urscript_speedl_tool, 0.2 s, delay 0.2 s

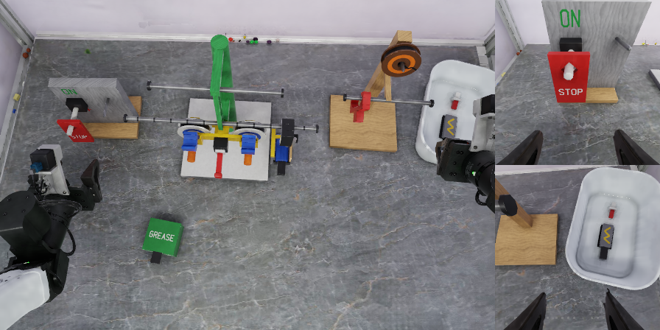R 381 665 266, 4 75 66, 100 3 -9, 50. L -341 725 255, 3 37 93, 100 -2 -2, 70. Camera 817, 0 94 33, 100 0 0

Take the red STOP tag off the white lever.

speedl(in_tool([-0.084, -0.145, -0.162, 0.26, 0.23, -0.26]), a=5) # right
rq_move(115) # right
speedl(in_tool([-0.002, -0.007, 0.084, 0.02, 0.00, -0.02]), a=5) # left
rq_move(61) # left
